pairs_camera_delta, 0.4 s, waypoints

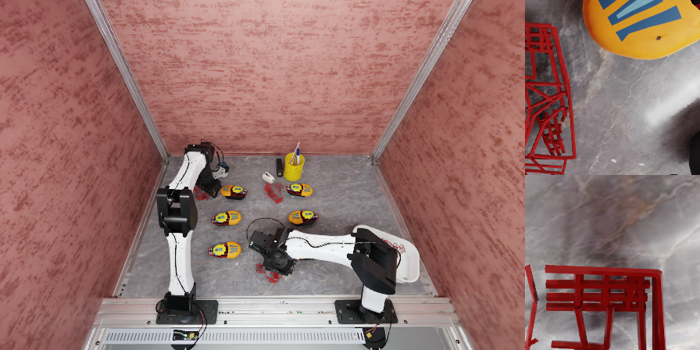R 57 350 821, 0 64 77, 97 20 -17, 36. L -228 78 964, -1 65 76, 78 48 -40, 51. Camera 888, 1 -63 -77

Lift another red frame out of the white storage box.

R: position x=+1 y=+5 z=+4 rotation rx=+0.1 ry=-0.2 rz=+0.2 grip=+16 | L: position x=+53 y=+30 z=-40 rotation rx=+2.9 ry=-3.1 rz=-4.6 grip=+1
